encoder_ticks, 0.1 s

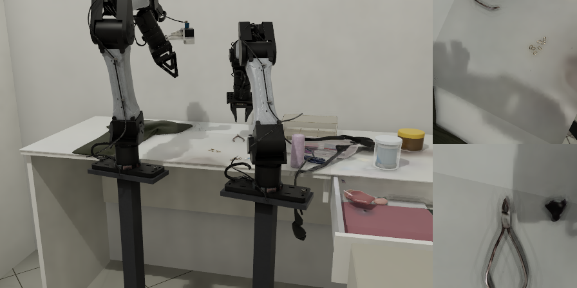R joints 28 132 113 -53 2 4, 466 42 79, 30 13 -95, 39 -92 0, 31. L joints 14 76 84 -81 23 67, 267 199 263, 37 -31 -88, -81 -57 -14, 94. Camera -960 -482 429, 88 38 -28, 40 -92 0
2363,3545,3335,1449,2069,2097,31,2211,2907,3001,1132,2311,2813,94

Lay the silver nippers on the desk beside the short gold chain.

2362,3643,3448,1435,2067,2091,30,2211,2907,3001,1132,2311,2813,95
